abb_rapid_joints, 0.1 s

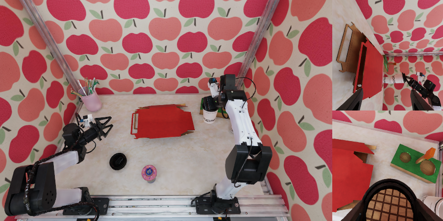R joints -4 92 92 -52 -9 -14, 428 -309 250, 62 12 -78, 21 -98 2, 71. L joints 8 76 25 41 49 -76, 354 223 190, 74 -66 -12, 1 -17 99, 64. Camera -139 -82 861, 65 1 -76, -1 -100 -2
T_ROB_R: MoveAbsJ [-3.9,92.2,92.2,-51.5,-9.3,-13.7], vmax, fine, tool0;
T_ROB_R: g_MoveTo 71.1;
T_ROB_L: MoveAbsJ [8.1,75.9,24.9,41.1,49.0,-76.4], vmax, fine, tool0;
T_ROB_L: g_MoveTo 64.3;

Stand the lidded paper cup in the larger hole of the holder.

T_ROB_R: MoveAbsJ [-7.9,95.0,96.5,-51.4,-12.0,-15.9], vmax, fine, tool0;
T_ROB_R: g_MoveTo 65.1;
T_ROB_L: g_MoveTo 63.3;
